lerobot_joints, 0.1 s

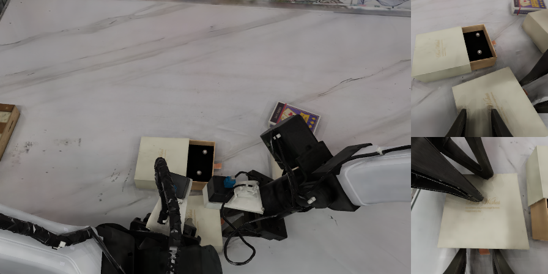R joints 42 96 38 -4 -37 -47, 170 -9 27, -14 69 -71, 99 16 -3, 32. L joints -82 83 29 -12 -47 -59, 156 71 49, 76 -16 -63, -21 -98 -1, 31. Camera -111 9 707, 55 4 -83, 8 -100 1
{"right_j1.pos": 42.4, "right_j2.pos": 96.1, "right_j3.pos": 38.1, "right_j4.pos": -4.0, "right_j5.pos": -37.1, "right_j6.pos": -46.9, "right_grip.pos": 35, "left_j1.pos": -82.0, "left_j2.pos": 82.7, "left_j3.pos": 28.7, "left_j4.pos": -12.1, "left_j5.pos": -46.8, "left_j6.pos": -58.9, "left_grip.pos": 33}

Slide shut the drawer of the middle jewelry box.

{"right_j1.pos": 42.6, "right_j2.pos": 96.2, "right_j3.pos": 38.3, "right_j4.pos": -3.4, "right_j5.pos": -35.8, "right_j6.pos": -46.2, "right_grip.pos": 34, "left_j1.pos": -82.0, "left_j2.pos": 82.2, "left_j3.pos": 30.3, "left_j4.pos": -14.8, "left_j5.pos": -47.6, "left_j6.pos": -59.2, "left_grip.pos": 33}
